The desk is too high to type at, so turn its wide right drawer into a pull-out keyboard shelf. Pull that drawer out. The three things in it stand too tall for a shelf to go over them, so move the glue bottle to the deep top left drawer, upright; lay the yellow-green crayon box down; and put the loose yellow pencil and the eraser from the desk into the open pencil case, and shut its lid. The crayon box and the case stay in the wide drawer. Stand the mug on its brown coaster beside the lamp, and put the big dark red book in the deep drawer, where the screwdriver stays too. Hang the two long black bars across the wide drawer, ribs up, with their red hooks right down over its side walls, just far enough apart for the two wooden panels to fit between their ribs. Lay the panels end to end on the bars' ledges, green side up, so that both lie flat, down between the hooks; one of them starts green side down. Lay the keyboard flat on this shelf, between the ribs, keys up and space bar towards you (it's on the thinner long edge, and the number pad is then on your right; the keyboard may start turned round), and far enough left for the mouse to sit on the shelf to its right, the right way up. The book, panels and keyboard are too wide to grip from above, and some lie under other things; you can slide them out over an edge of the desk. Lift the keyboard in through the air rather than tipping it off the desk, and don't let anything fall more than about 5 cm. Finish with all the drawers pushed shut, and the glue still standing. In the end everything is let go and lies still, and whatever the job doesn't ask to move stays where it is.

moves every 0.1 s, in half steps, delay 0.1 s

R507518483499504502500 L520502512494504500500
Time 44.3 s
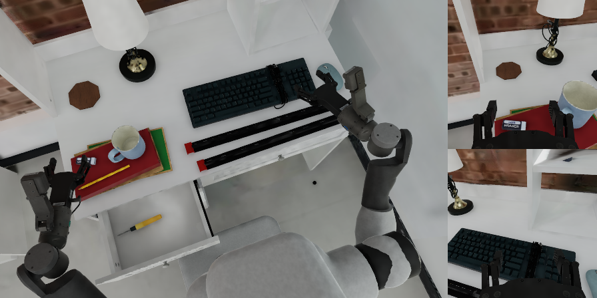C572 R553705367443526578581501559072e595730246 L397708309489528595599502511072e444730192

R512538464499508504500 L540504522490508499500
R515552454495510509478 L553502532487510501462
R514554452493510510478 L554504536485510500462
R514556452491510510486 L558502537487512501474
R509534469494506507500 L537498525493508502492
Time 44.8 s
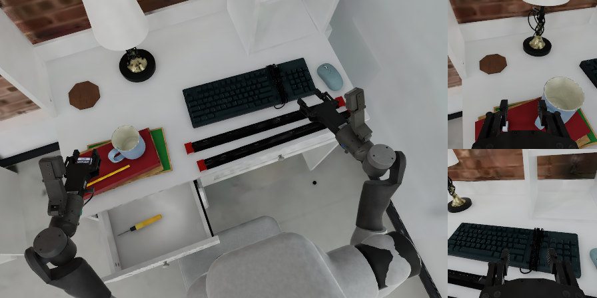C572 R556717356448525581585509552052e588730229 L409711316497540592600501503036e439730197

R507536469493506509500 L535504524491508502500
R505544460493508510500e494478434 L546510529487508501500
R505560454489508511500e500470425 L554512536487510501500
R498540468492504506500 L535506524494508500500
R498540470492504508500 L533508522494508500500
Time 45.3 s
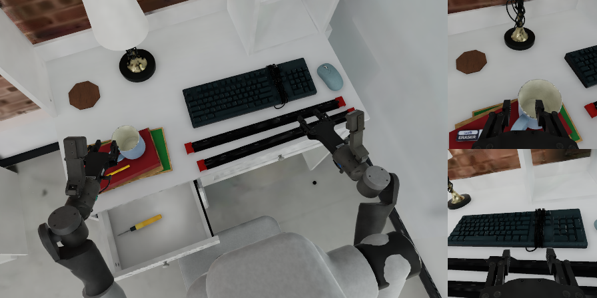C572 R557727348451527583587518546052e585725214 L420713323504548588600501495035e433728203

R496548462491506510500e508470450 L546516528489510501500
R494562455487506511500e516462442 L555518534489512503500e432462512
R494546469490502506500 L533510522491506502500e435464501
R493542473492502506500 L528518518490506506500e447466510
R489552466490504507500e519472470 L545522525491510504500
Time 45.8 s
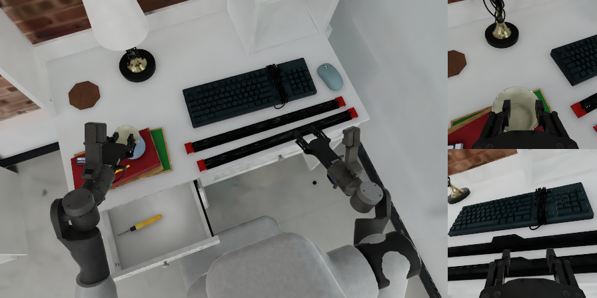C572 R556738340452529583587528541052e586720205 L431716329510555583599500488035e424723207

R487568459485504508500e528466466 L554522530489512503500
R489546472491500504500 L532512519493508502500e471476523
R489546478491500504500 L506504508
R486556475490502506500e527482491
R484570467488502507500e534480491
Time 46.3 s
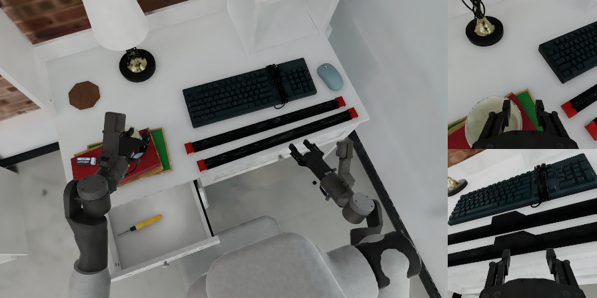C572 R554749334453533582586535536052e588715200 L438719333514559580598501482035e419719211

R488548476491500502500 Le479482494
R492548483491500502500 Le473476492
R490558483491498504500e526498511 L494500500
R489568480488498505500e531498515
R492548485491498502500
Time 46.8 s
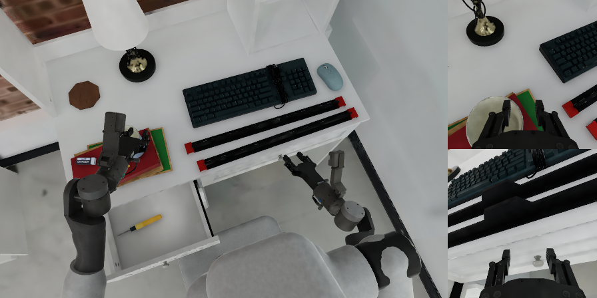C572 R552764328452538579585541532052e594713200 L438719333514559580598501482035e416716210

R496538493493498502500 Le469470491
R499536498495496503500 Le463466490
R501536496e522504519 L494504498
R501528498498498501500e522502517
R499524496496498501500
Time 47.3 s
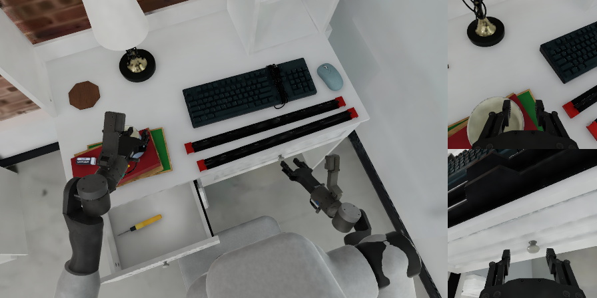C572 R551773327449541576584544532052e597714204 L438719333514559580598502482035e412713209

R499518498496498501500 Le467464491
R499516498 Le463458490
R498516499498498501500 L492502500
R500516500
R500514500498498501500
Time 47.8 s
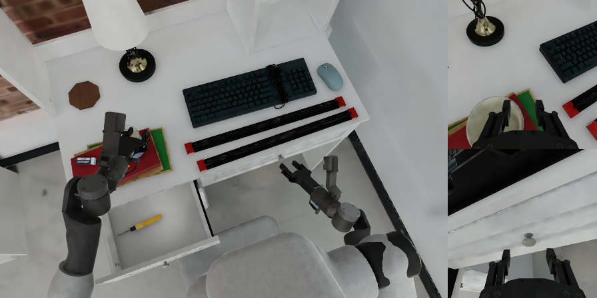C572 R551778326448543574583546532052e599715205 L438719333514559580598501482035e408708208

R501510498 Le473464494
R498504499 Le473466494
L494500498
hold
hold
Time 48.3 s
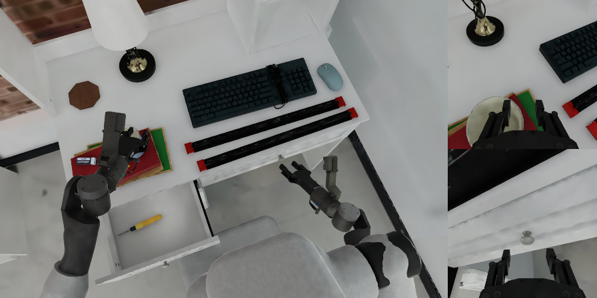C572 R551779326447543573582547532052e599715206 L438719333514559580598501482035e406705208

hold
hold
hold
hold
hold
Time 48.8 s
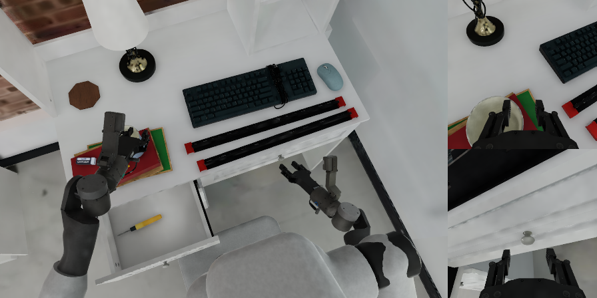C572 R551780326447543573582547532052e599716207 L438719333514559580598501482035e405705208

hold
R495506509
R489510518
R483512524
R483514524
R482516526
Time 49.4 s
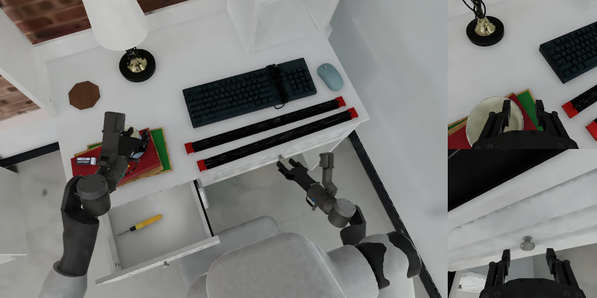C572 R549782330447543573582547532052e598718210 L438719333514559580598501482035e405704208

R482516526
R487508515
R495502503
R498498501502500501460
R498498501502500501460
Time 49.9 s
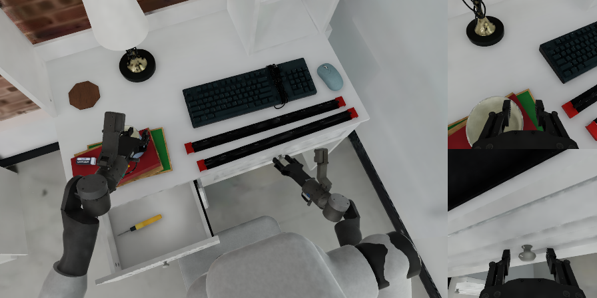C572 R546784333447543573582547532045e596721213 L438719333514559580598501482035e405704208

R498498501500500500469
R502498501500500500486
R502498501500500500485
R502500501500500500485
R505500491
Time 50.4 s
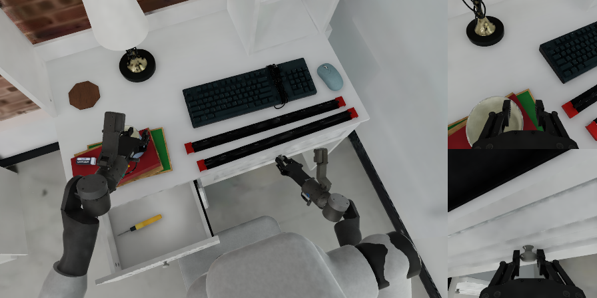C572 R546784333447543573582547532024e597721213 L438719333514559580598501482035e405704208

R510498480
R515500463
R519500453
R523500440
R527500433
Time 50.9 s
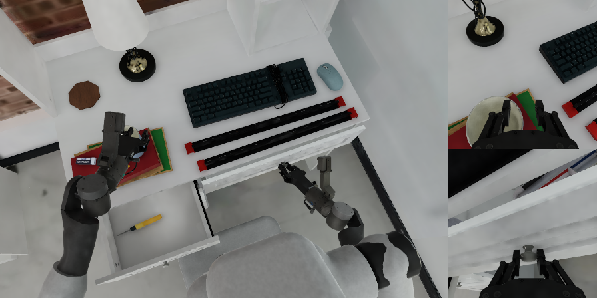C572 R549784325447543573582547533024e598717208 L438719333514559580598501482035e405704208

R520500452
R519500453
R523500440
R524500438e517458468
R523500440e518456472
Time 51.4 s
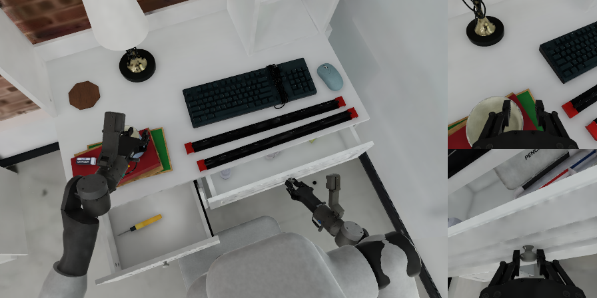C572 R554784311447543573582547532024e599708199 L438719333514559580598501482035e405704208

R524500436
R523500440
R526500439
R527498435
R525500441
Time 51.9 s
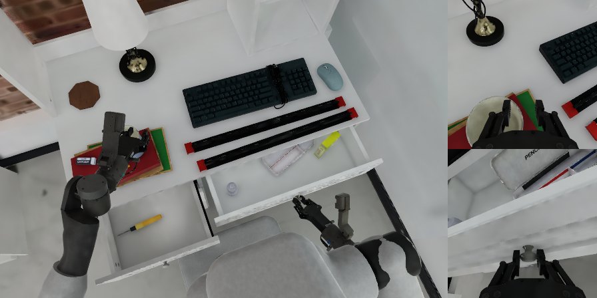C572 R560784295447543573582547533024e602698192 L438719333514559580598501482035e405704208

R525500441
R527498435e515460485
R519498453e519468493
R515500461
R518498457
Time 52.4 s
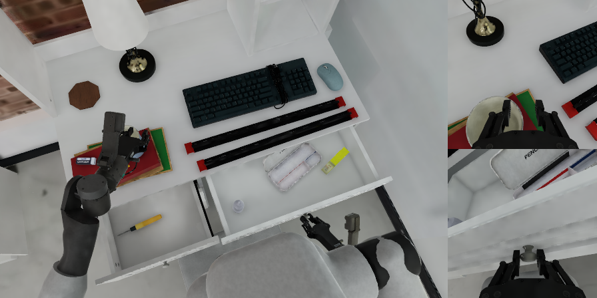C572 R565784281447543573582547532024e603690188 L438719333514559580598501482035e405704208

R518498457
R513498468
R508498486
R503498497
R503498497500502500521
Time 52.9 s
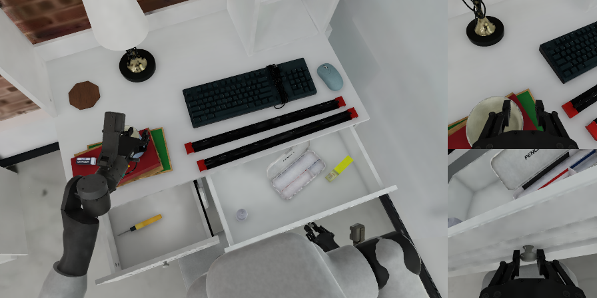C572 R567784275447543573582547532024e603687186 L438719333514559580598501482035e405704208

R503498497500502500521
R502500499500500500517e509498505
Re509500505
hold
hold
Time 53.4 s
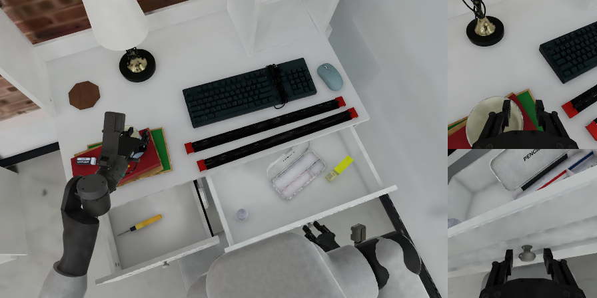C572 R568784275447543573582547532044e604686186 L438719333514559580598501482035e405704208

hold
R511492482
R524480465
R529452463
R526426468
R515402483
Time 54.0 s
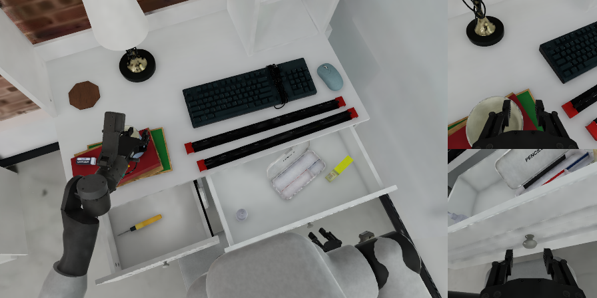C572 R572777268447543573582547532044e604678184 L438719333514559580598501482035e405704208

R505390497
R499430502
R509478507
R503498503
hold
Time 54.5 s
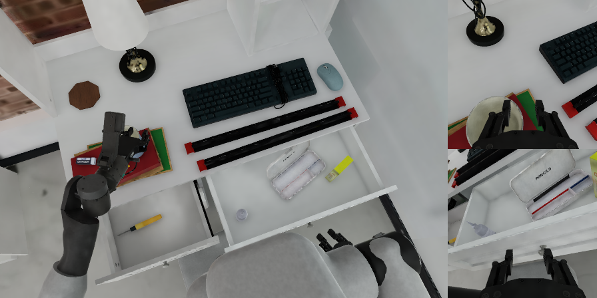C572 R573761266447543573582547532044e597664179 L438719333514559580598501482035e405704207

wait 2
L500518500
L499534498
L498552491
L498554491
L500538494e494492492
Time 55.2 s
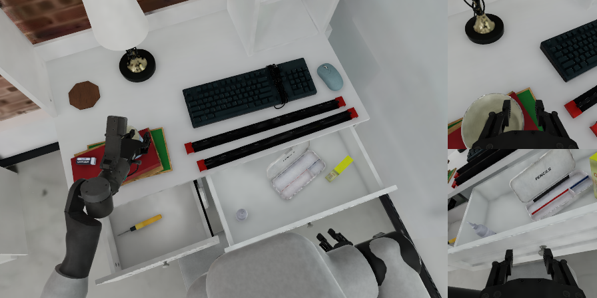C572 R573761267447543573582547532044e597664179 L438725333514557581598501482035e405704205

L501520496e494490498
L498506499
L498502499498500499466
L498502499498500499466
L500500500500500500479
